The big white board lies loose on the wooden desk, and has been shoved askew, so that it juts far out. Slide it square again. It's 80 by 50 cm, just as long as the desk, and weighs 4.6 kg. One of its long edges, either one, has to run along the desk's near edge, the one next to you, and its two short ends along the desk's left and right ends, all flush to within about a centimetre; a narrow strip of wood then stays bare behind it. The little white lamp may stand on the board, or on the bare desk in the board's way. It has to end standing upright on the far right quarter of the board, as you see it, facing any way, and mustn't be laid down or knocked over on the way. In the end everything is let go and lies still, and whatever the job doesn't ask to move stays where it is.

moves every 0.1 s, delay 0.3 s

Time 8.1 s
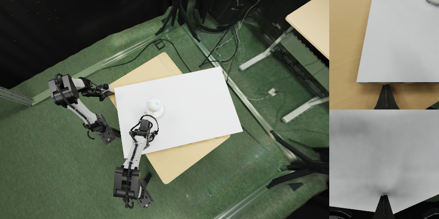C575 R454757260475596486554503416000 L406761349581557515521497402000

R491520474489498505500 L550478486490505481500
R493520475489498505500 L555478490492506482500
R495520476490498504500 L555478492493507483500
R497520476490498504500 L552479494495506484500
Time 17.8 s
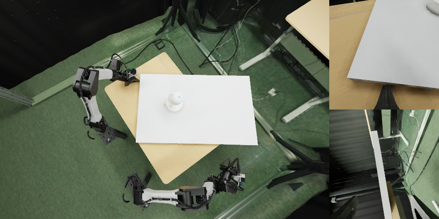C575 R607760238554514583482598495078 L450760373583555501507492401000

R503486503501499487500 L539486503507509492500
R503485502501499487500 L538486503507509492500
R503485501501500487500 L536486501506509492500
R502486501501500488500 L534486500506508492500
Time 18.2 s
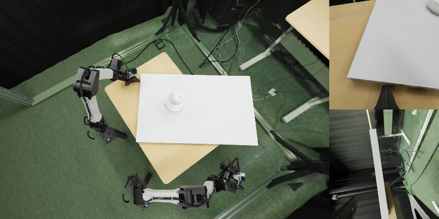C575 R608762239552512584484599496078 L451760374583555501507492401000

R502486501501500488500 L533486499506508492500
R502487501500500488500 L532486499506508492500
R502487500500500488500 L532486499507508492500
R502488500500500488500 L532486499507509492500
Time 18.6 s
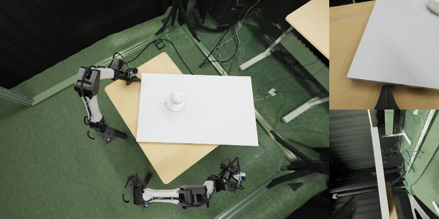C575 R608761240552511585485599497078 L452760375583555501506492401000

R502488500500500489500 L532486499507509492500
R502488500500500489500 L532486499507509492500
R502488500500500488500 L532486499507509492500
R502488500500500488500 L532486499507509492500
R502488500500500488500 L532486499507509492500
R502488500500500489500 L532486499507509492500
R502488500500500489500 L532486499507509492500
R502488500500500489500 L532486499507509492500
R502488500500500489500 L532486499507509492500
R502488500500500489500 L532486499507509492500
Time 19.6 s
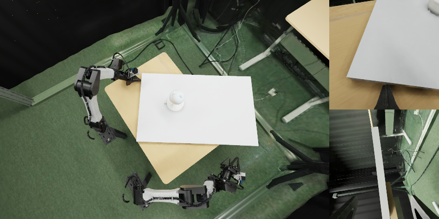C575 R608761240552510585486599497078 L452760375583555501507491401000

R502489500500500489500 L532486499507509492500
R502489500500500490500 L532486499507509492500
R502490500500500491500 L532486499507509492500
R502489500500500491500 L532486499507509492500
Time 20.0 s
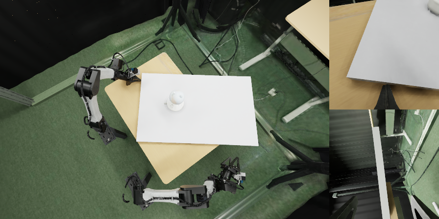C575 R608761240552510585487599497078 L452760375583555501507491401000

R502489500500500491500 L532486499507509492500
R502489500500500491500 L532486499507509492500
R502489500500500492500 L532486499507509492500
R502490500500500492500 L532486499507509492500
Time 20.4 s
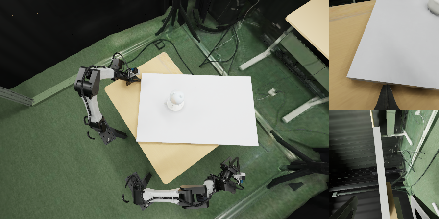C575 R608761240552509585488599497078 L452760375583555501507491401000

R502490500500500492500 L532486499507509492500
R507490510500500492500 L522494500507505497500
R512491519500500492500 L512501500507502501500
R516492529500501492500 L509504505507501502500
R518496533500502495500 L505506511506499504500
R520500531500504497500 L504503518507499504500
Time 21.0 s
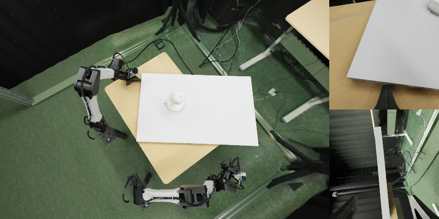C575 R609760241552508585490599497078 L452760375583555501507491401000

R523503527500506499500 L503503521506498503500
R519504513500507500500 L503502521506498503500
R518504510500508500500 L503502521507499503500
R518503508500508500500 L503502521507499503500
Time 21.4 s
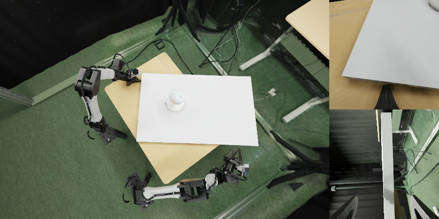C575 R612758254548505587496600497078 L452761374582557500507491401000

R519501509500507499500 L503502521508499503500
R515500509500506500500 L503502521508499502500
R513500507500506500496 L503502520508499502500
R512501505501506500500 L503502520508499502500
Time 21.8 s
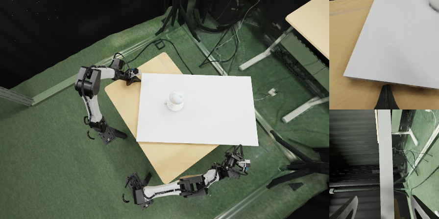C575 R616759260550505586495600497078 L452761374582558500507490401000

R512501503501506499500 L503502520509499502500
R511501503501506499500 L503502520509499502500
R511501503500506499500 L503502520509499502500
R511499504500505499500 L503502520509499502500
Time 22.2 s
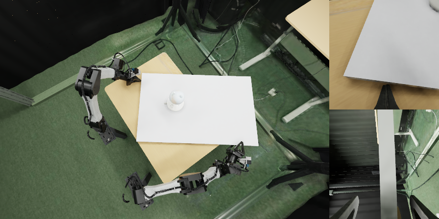C575 R618759264551505586495600497075 L452761374582558499507489401000

R510497502501505498500 L503502520509499502500
R509498499501505498492 L503502520509499502500
R507499496501505499492 L503502520509499502500
R507499495500505499483 L503502520509499502500
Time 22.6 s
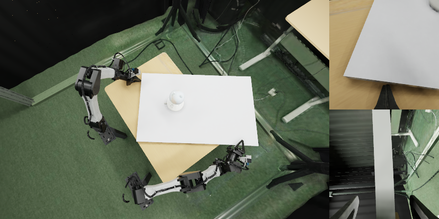C575 R620760266551506586494600497075 L452761374582558499507489401000

R507498495500505498483 L503502520509499502500
R507497496500505498483 L503502520509499502500
R507496496501505497483 L503502520509499502500
R507496496501505497483 L503502520509499502500
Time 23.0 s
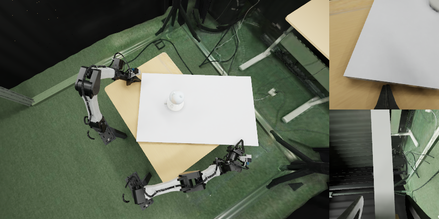C575 R620761267551506586494600497058 L452761374582558499507489401000

R506496496501504497483 L503502520509499502500
R506496496501504497483 L503502520509499502500
R506495496501504497483 L503502520509499502500
R506495496501504497485 L503502520509499502500
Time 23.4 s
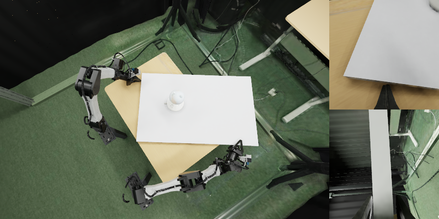C575 R620761267552506585493600497032 L452761374582558499507489401000

R506495496501504498486 L503502520509499502500
R506496496501504500487 L503502520509499502500
R506496496501504500492 L503502520509499502500
R506496496501504500492 L503502520509499502500
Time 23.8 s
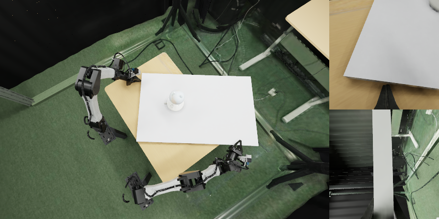C575 R620761267552505585496600496020 L452761374582558499507489401000

R506496496501504500492 L503502520509499502500
R506496496501504500490 L503502520509499502500
R506496496501504500490 L503502520509499502500
R506496496501504500490 L503502520509499502500
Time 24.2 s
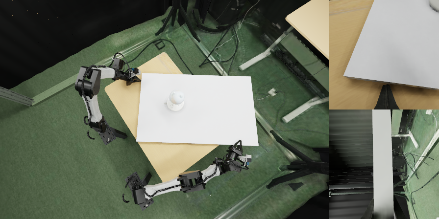C575 R620761267552505585496600496020 L452761374582558499507489401000

R506496496501504500490 L503502520509499502500
R506496496501504500490 L503502520509499502500
R506496496501504500490 L503502520509499502500
R506496496501504500490 L503502520509499502500
R496493503501497500490 L507498519510500500500
R486491510501491499490 L510493518511501498500
R480494514501487500490 L514491516511502497500
R474497517501484501490 L519488514511504495500
R469499515501482501490 L521487515511505494500
R465500513501480501490 L523486516511505494500
R460500507501480502490 L524487518511506494500
R456501502500479502490 L525487520511507494500
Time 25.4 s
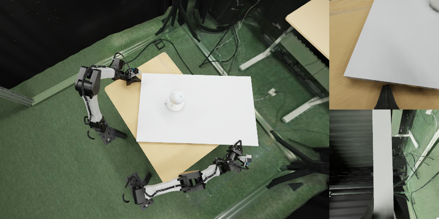C575 R620761266552505585497600496020 L452761375582557499507489401000

R452501497500478503490 L526488521510508495500
R450501494500477503490 L526488520509508495500
R448501492500476503490 L526488518508508495500
R446501490500475503490 L527489515508508495500
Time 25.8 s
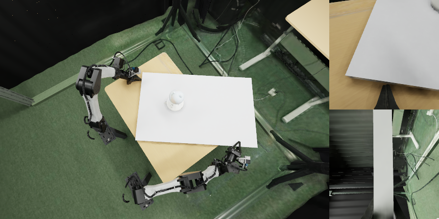C575 R618761264553504585497600497020 L453761377582557499506490401000

R445501490500475503490 L527489514507509495500
R444500491500475503490 L528490513507509495500
R443500492500474503490 L529490511507509495500
R442499492500474503490 L529490510507509495500
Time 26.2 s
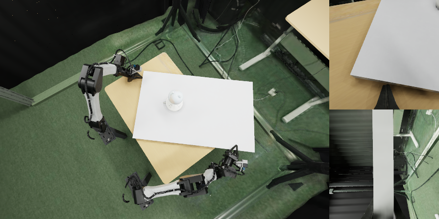C575 R612761258552503585498600498020 L454761382582557498504491400000

R441499492500474503490 L530491509506509495500
R440499492499474503490 L531491508506509496500
R440498492500473502490 L531491506506508496500
R439498492500473502490 L532492505506507496500
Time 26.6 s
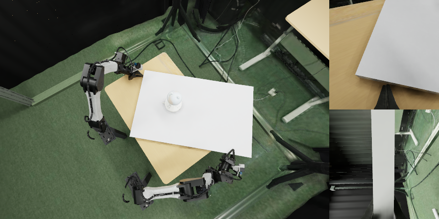C575 R606761251551503586498600498020 L456761385582557495501491400000

R438497493500473502490 L533492504506507495500
R500500500500500500490 L500500500500500500500
R500500500500500500490 L500500500
R503499504 L502500499
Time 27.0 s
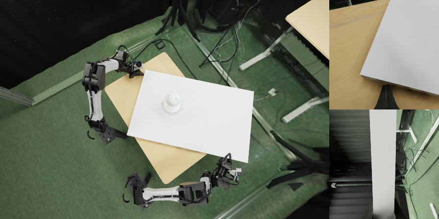C575 R601761246549503587498600498020 L457761387582557494499491400000

R502499502 L502500499
R502499502 L502500499
R496490507501495498490 L507499498505502500500
R490482512502490496490 L511497496509504499500
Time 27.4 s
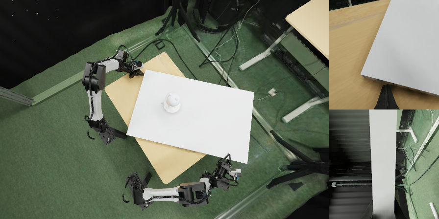C575 R600761245549503587498600498020 L457761387582557494499491400000

R483486515501486497490 L515495494508505498500
R476489518501482497490 L519493491507506497500
R472490517501481498490 L521492491505506497500
R467491515501479498490 L523492491504507496500
R462491511501478498490 L524492492504507497500
R457491506501477498490 L526492494503507497500
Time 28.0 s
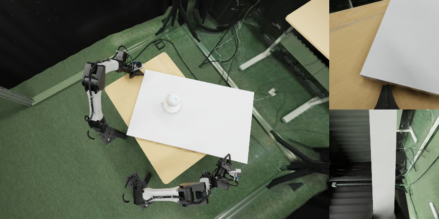C575 R600761245549503587498600498020 L457761387583556496499494400000

R451491501501476498490 L528492495503507497500
R446491496501474498490 L530492497503507497500
R443491494500474499490 L532492498503507496500
R442491495499473499490 L533493499503507496500
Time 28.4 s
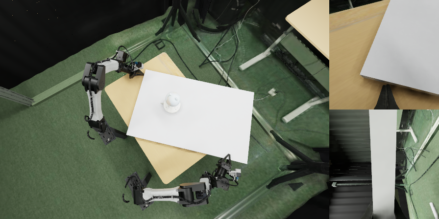C575 R599761244549502587498600498019 L457761387582556496499494400000

R440491495499473500490 L534493499503507496500
R440491496499473500490 L535493499502507496500
R440491496499472500490 L535493498502507496500
R439491496499472500490 L536493498502507495500
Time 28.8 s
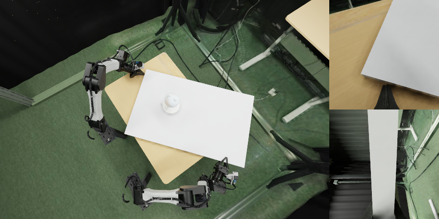C575 R594761239547502588498600499019 L458761388582557495498494400000

R439491496500472500490 L536494497502507495500
R437490496500472500490 L536494496501507495500
R437490497500472500490 L536494495501507495500
R436490497500473500490 L536494494501507496500
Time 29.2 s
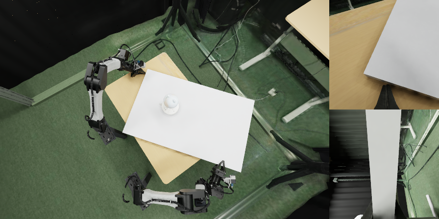C575 R588761234545504589498600497020 L460761390581558495497495400000

R436489497501473500490 L536494494501506496500
R435489498502473501490 L537494494500506496500
R433489498502471500490 L538494493500507496500
R431489499503470500490 L539495493501507495500
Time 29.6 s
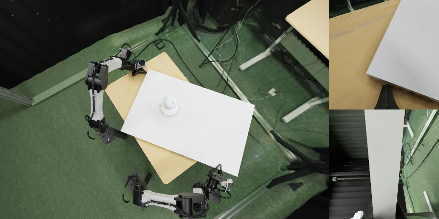C575 R583761229545505589497600495020 L462761391581558494496495400000

R430488499504469500490 L539495492501507495500
R429487500505468500490 L539495491501507495500
R429487500506468500490 L539495490501507495500
R428487501506469500490 L540496490501507495500
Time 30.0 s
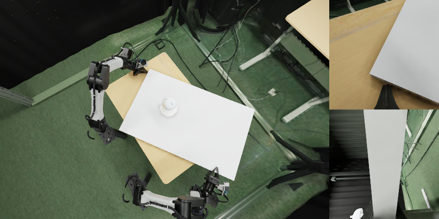C575 R577761224545507589496600494021 L464761392581558494496494400000

R430487501506472499490 L540496490500507496500
R433486500506474499490 L540496490501507495500
R434486500507476499490 L541496489501508495500
R436487500507478499490 L540496488501508495500
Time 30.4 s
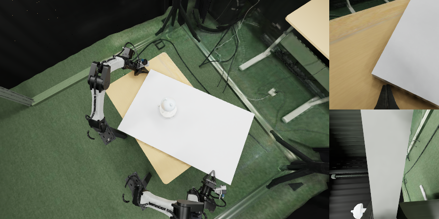C575 R572761219543508590496600493021 L466761392581558493496493400000

R437487499508480499490 L540497489501507496500
R439487499508481499490 L539497489501507496500
R439487499508483499490 L538498489501506496500
R500500500500500500490 L500500500500500500500
